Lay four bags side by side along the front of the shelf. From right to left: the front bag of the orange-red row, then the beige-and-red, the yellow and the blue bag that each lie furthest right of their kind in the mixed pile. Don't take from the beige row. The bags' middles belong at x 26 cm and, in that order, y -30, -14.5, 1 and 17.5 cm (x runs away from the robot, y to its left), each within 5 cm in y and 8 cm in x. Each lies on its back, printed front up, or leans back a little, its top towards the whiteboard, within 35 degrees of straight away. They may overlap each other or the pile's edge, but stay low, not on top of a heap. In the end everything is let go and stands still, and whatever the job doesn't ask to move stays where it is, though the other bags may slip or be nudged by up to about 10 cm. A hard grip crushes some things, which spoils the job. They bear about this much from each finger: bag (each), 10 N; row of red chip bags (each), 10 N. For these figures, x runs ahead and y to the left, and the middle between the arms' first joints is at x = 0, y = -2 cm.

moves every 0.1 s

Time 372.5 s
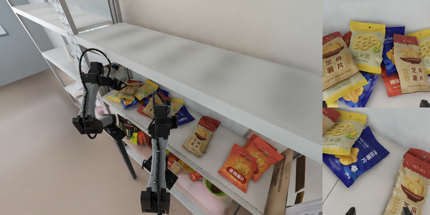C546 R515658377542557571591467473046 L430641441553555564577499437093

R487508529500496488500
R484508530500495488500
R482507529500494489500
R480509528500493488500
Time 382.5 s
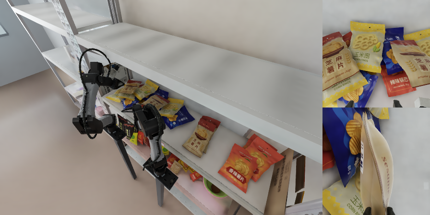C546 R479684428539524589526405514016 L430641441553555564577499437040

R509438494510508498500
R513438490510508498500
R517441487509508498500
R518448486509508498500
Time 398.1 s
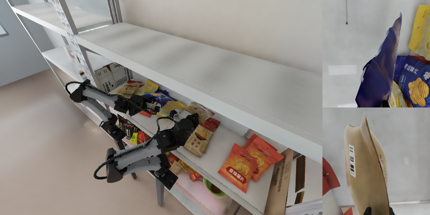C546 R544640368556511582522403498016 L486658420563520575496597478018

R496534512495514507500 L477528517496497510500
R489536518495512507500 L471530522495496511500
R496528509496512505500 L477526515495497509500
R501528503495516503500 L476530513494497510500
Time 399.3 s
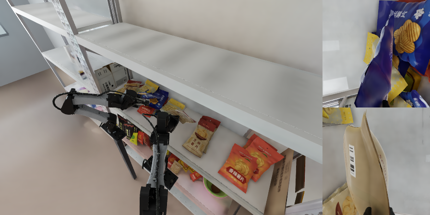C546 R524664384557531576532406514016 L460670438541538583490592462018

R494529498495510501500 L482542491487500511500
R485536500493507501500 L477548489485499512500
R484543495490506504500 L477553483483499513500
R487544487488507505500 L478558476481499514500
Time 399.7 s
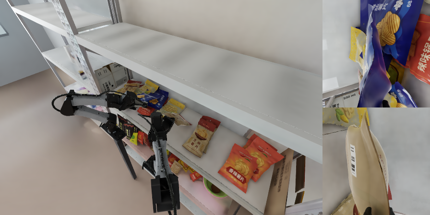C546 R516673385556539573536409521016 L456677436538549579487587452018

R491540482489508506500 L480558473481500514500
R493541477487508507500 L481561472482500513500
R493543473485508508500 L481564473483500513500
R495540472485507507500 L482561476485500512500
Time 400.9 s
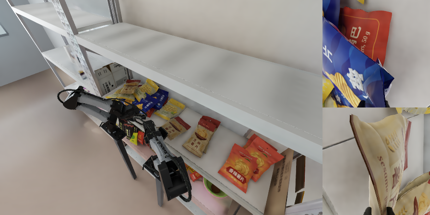C546 R506698375547566558555426538016 L451702425532567566480573435018

R501526486492501500500 L486523491494501508500
R502525486493501500500 L487520492495501508500
R502523487493501500500 L489515494496501507500
R502523486493501499500 L492509497497500505500
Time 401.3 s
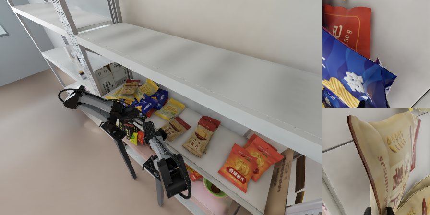C546 R505702374546568557557428539016 L449707423530572563476570432018

R502523486493500499500 L494505499499500503500
R503522486493500499500 L496503499
R504518487493500499500 L497502500
R504516487493500498500 L497501501
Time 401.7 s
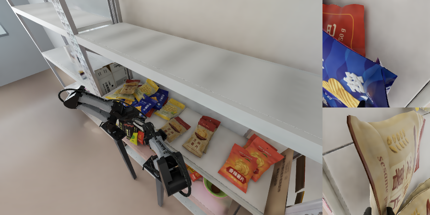C546 R504703374546569556558429540016 L449708423530573562475569432018

R504516487493500498500 L498501501
R504516487493500498500
R504516487493500498500
R505514488494500498500
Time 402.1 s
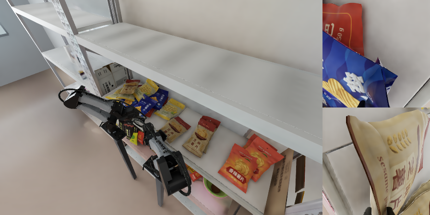C546 R504705373546570555557429542016 L448708423529573562474568432018

R504510490495501498500
R504506493497501499500
R503503495
R503502496
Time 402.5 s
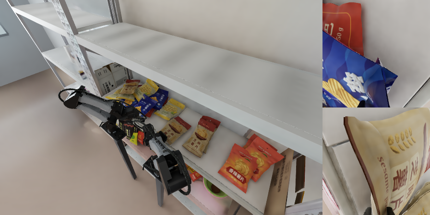C546 R505707372546571553557430543016 L448708423529573562474568432018

R502501496
R502501497
R501500498
hold
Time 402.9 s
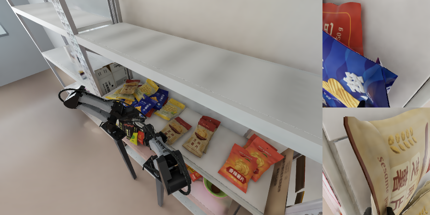C546 R505708371547571552557431544016 L448708423529573562474568432018

hold
hold
hold
hold
R499497500500500500524 L500497499500500500525
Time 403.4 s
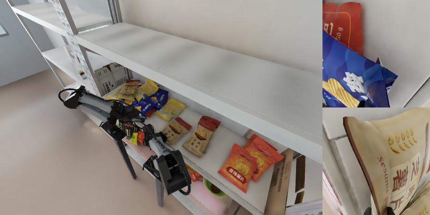C546 R505708370547572551557431544021 L448708423528573562474568431024

R498495499500500500524 L499495497500500500525
R492488495499500502513 L497487491498500500513
R486480492498499504500 L500478486496500499500
R483467494500501506500 L502466484495499497500
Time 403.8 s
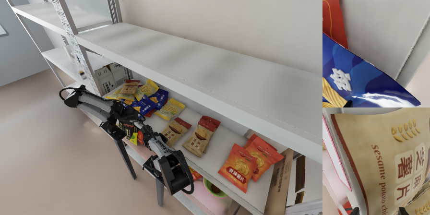C546 R504706366546575548557434548039 L444708419523578559468563429043

R485459494501503508500 L503457486495499495500
R493450496503509508500 L506447492498499492500
R501443497505512509500 L507440498500500491500
R510448499508515509500 L520448500502501489500
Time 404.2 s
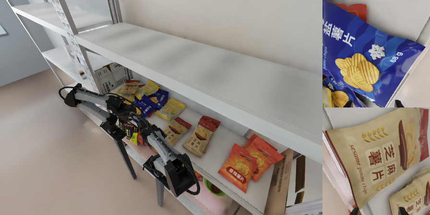C546 R501691366543577547567438540039 L445694416528578555473562426043

R518458498509515509500 L533459500503502488500
R518473497507513507500 L535473500504502489500
R517478499507510507500 L544478498505503487500
R515478503508508507500 L554478497505503483500
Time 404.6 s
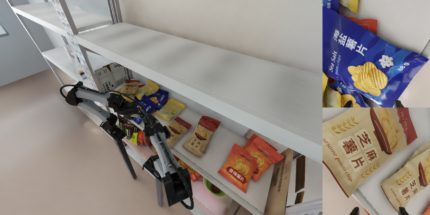C546 R508684363545577544578442522039 L452691415530578555473562427043

R517477505510509507500 L562476497506503479500
R509479508509503505500 L552475499505503481500
R508478511510502505500 L554473499506503479500
R511476512511503505500 L558470498506503478500
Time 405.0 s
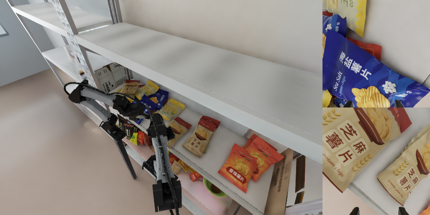C546 R514682360546579541584446511039 L462692414537575556477565428043

R517472513514507506500 L565471498506503478500
R511474515513502503500 L554471499506502480500
R510473517514501503500 L554470498506502480500
R512472517514502503500 L557467498506502478500
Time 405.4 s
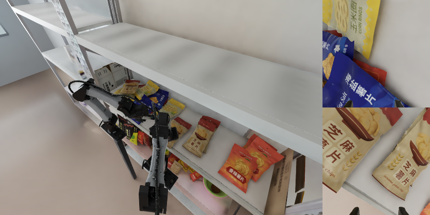C546 R519680359545580539588452498039 L474692412543570556481568430043

R519468516516506504500 L565469497506503478500
R514470517514502502500 L553470498505502480500
R517468517515503502500 L539468500505501482500
R523466517516506503500 L527466502504500484500
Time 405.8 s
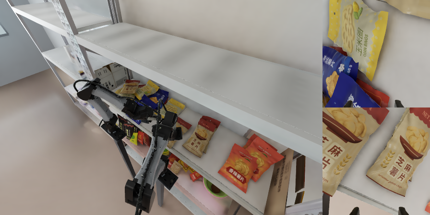C546 R524676358545580539589459482039 L483692411550566556485570431043

R533462514518511505500 L522469502504500487500
R537461513519511505500 L519471502504500489500
R538464510520510504500 L518471502504500489500
R539466506520509504500 L516475502504500490500
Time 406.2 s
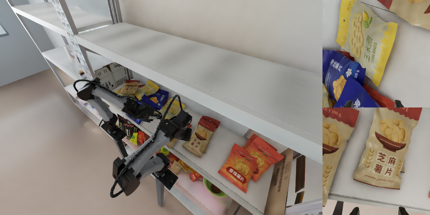C546 R535671355545581537585473456039 L487688411554562557489573432043

R528470510516502499500 L510483501503500493500
R529472507515501498500 L504490501501500496500
R532473503515501498500 L502494500
R534473498514503497500 L501497500
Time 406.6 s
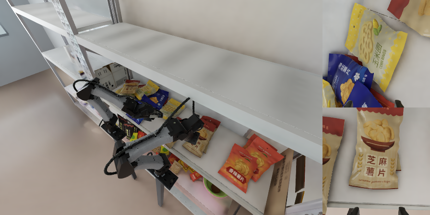C546 R543669351543581540580486441039 L489684412557558559492574434043

R537474496514503497500
R538476495514502496500 L499502500
R537475494512503495500 L499502500
R540476491512504495500 L499502500
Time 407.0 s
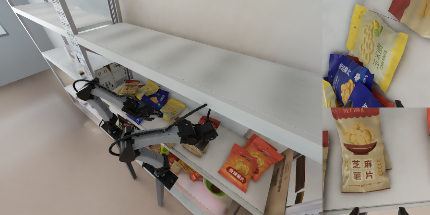C546 R552669346541581542572500430039 L489684412557558558493575434043

R541475490512504495500 L499502500
R539475490510504494500 L499502499
R541476487510505495500 L499502499
R541479484510506496500 L499502499
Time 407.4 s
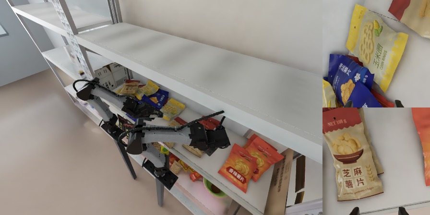C546 R561667340541580545563511423039 L489684412557558558493575434043

R538480484509506496500 L499502500
R537484480509507498500 L499502500
R536484478509507499500 L499502500
R534485478509507499500 L499502499
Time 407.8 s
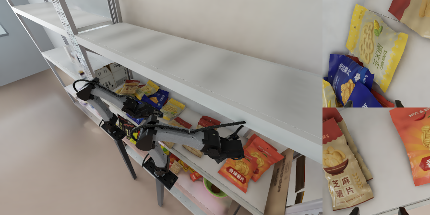C546 R571667331542579546551521417039 L489684412557558558493574434043

R532489474508508500500 L499502499
R529491473508508502500
R529491473508507501500
R530493471508508502500
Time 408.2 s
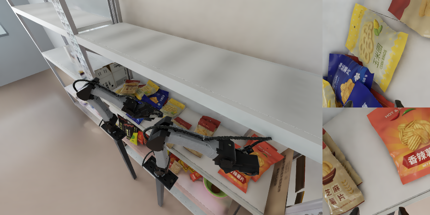C546 R578668321541579546538531413039 L489684412557558559493574434043

R528494472508508503500
R527493473507507502500
R521492482505504500500
R517492486505503499500
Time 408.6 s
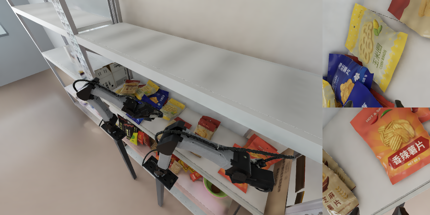C546 R584669313539579547526539412039 L489684412557558558493574433043

R516492488504503499500
R518492486504503498500
R518494487504502498500
R516494489503501497500
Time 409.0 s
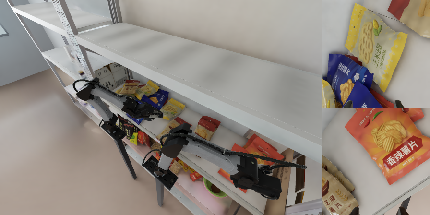C546 R587670309538579547519543412039 L489684412557558558493574433043

R515493491503501497500
R514492492502501496500
R514492492502501496500
R514493491502501496500
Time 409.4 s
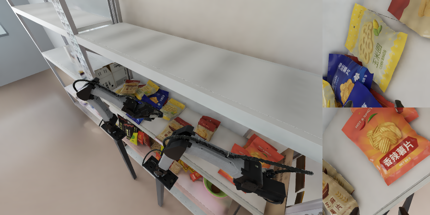C546 R588670306538579547515545412039 L489684412557558558493574433043

R514493492502500496500
R512493495501499495500
R511492497501498495500
R510491498500498494500
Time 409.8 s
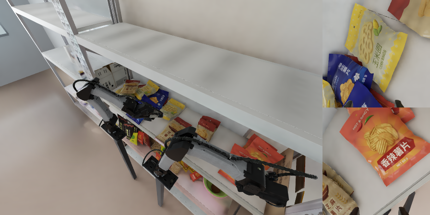C546 R589670305538579547513546412039 L489684412557558558493574433043

R510491498500498494500
R510492498500498494500
R509494499500498495500
R507496499500498496500
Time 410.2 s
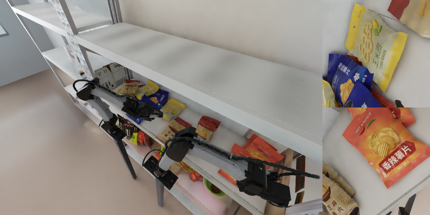C546 R591669305539578549514547413039 L489684412557558558493574433043

R504498499500498497500
R503499499499498497500
R502499499
hold
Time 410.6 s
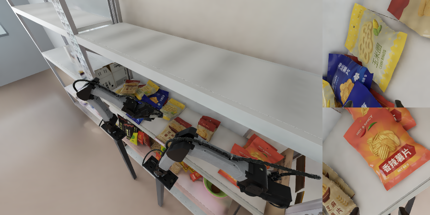C546 R591668305540577549517547413039 L489684412557558558492574433043

hold
hold
hold
hold
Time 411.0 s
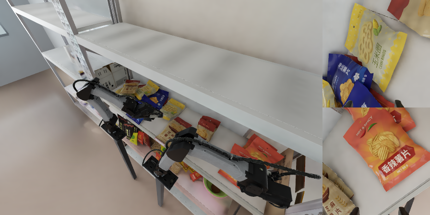C546 R592668305541577549517546413039 L489685412557558558492574433043

R508505511500505502467
R516511523499509505467
R522516532498514507484
R517514526498513507500
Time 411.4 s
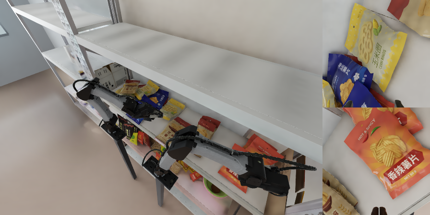C546 R596672313539579548512547413003 L489685412557558558492574433043

R518512521497516506500
R521511519496519506500
R524515523496520507500
R519513521497516505500
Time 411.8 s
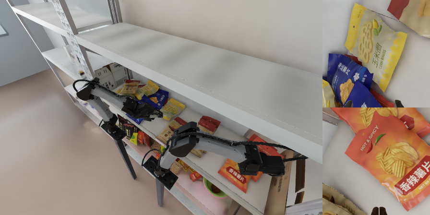C546 R602674322541581541500545411003 L489685412557558558492574433043

R520517519497518506500
R522522518496520508500
R526526522496521509500
R522521519496517507500
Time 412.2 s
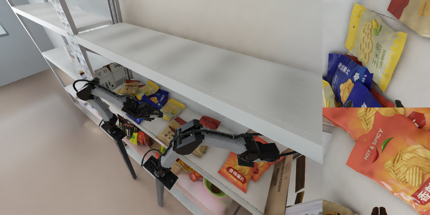C546 R608680331539585535486543411003 L489685412557558558492574433043

R525514518496518505500
R527510517496520504500
R531511522495521504500
R524512519496517504500
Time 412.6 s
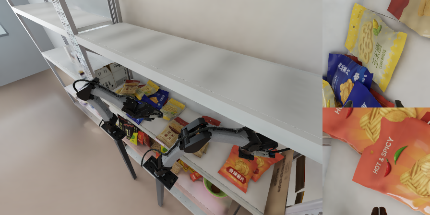C546 R615684340538588529472540413003 L489685412557558558492574433043

R522514520496517504500
R523515518495519505500
R527516523495521506500
R518515519495517506500
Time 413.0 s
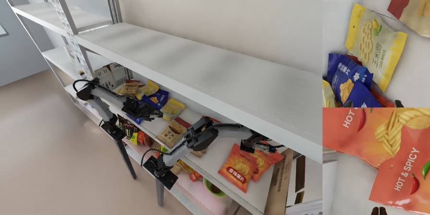C546 R624687349538589523461538417003 L489685412557558558492574433043

R513520518495517507500
R512524515494518508500
R516523514494518507500
R510534511495514506500
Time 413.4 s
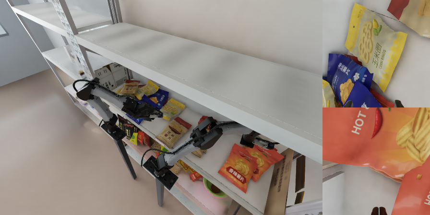C546 R630693357536591518449535421003 L489685412557558558492574433043

R502543506495511506500
R499534498495509504500
R498533491495507502500
R496533487495505500500
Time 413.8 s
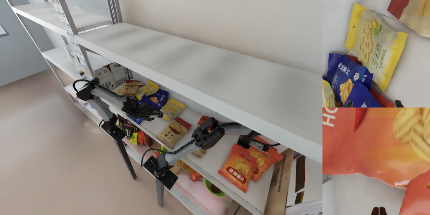C546 R629703358532594515444531423003 L489685412557558558492574433043

R489528477496504500500
R486514469496504497500
R485497463497504494500
R487486458498503492500
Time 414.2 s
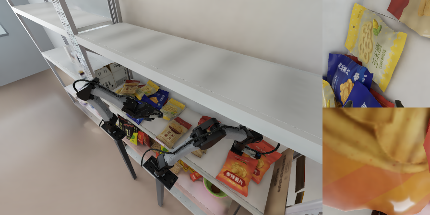C546 R621713351528595513441528424002 L489685412557558558492574433043

R487487458498502492500
R485493460497501494500
R486485468498500494500
R490473475499498493500
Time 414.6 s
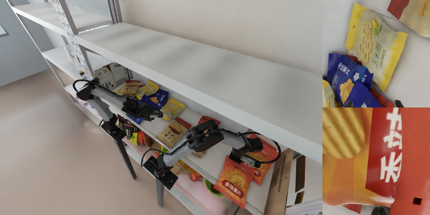C546 R615712340530595514441529425002 L489685412557558558492574433043

R494453481502496489500
R495440484504495487500
R487450477504494488500
R479467471505494489500
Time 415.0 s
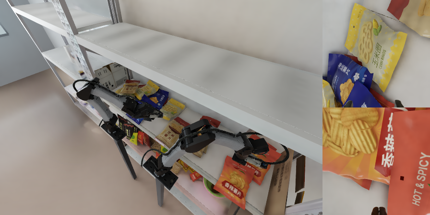C546 R613697333541589520448541425002 L489685412557558558492574433043

R472486468504494492500
R473494466504494492500
R477493468504493490500
R478490468504492488500
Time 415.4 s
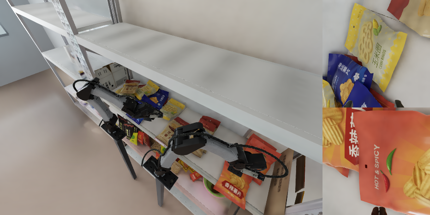C546 R603697321543586527452548426002 L489685412557558558492574433043

R485489477503493489500
R485488478503493489500
R483490476503493489500
R476492472504492489500
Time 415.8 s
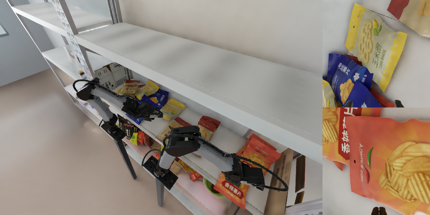C546 R597695312548581534459555427002 L489685412557558558492574433043

R481492476502494491500
R481492478502493491500
R478492479503492491500
R471494476505491491500
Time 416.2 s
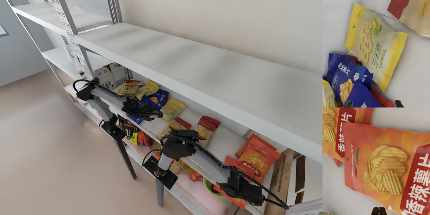C546 R592694301554575539467561428002 L489685412557558558492574433043

R474496480504493493500
R474496483504492493500
R472497484505491493500
R470498481506491494500
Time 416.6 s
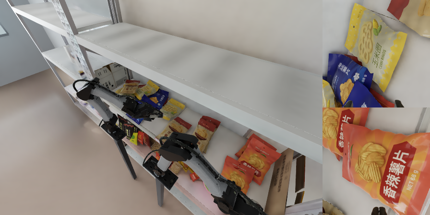C546 R585692292559568544475566429002 L489685412557558558492574433043

R475500483506493496500
R480500488505492496500
R483498492505492496500
R484497493505493496500
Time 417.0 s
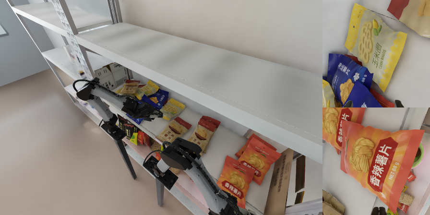C546 R579692284560564548482570430002 L489685412557558558492574433043

R485498492505495497500
R486498496505495498500
R488498500505496498500
R490498501505496499500
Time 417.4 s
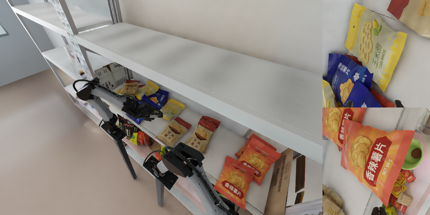C546 R576692280561561551487571431002 L489685412557558558492574433043

R490499501505497499500
R491499499504497500500
R491499499505498500500
R492499501505498501500
